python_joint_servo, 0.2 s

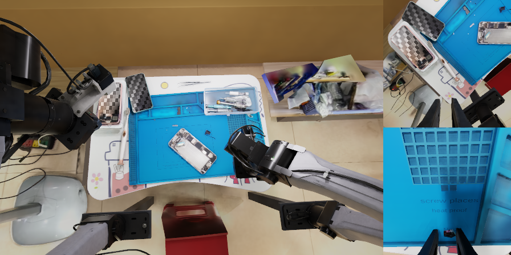R joints 52 95 54 -48 1 50, 161 -98 15, 0 0 -100, 3 -100 0, 24. L joints 2 84 95 -91 10 43, 263 289 242, 16 -16 -97, -67 -74 1, 16. Camera 146 94 663, 23 -4 -97, -5 -100 3
right.servo_j([0.910, 1.656, 0.939, -0.842, 0.015, 0.877])
right.gripper.move(0.024)
left.servo_j([0.027, 1.461, 1.650, -1.586, 0.181, 0.746])
left.gripper.move(0.016)

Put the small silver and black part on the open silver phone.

right.servo_j([0.911, 1.647, 0.926, -0.844, 0.018, 0.878])
right.gripper.move(0.022)
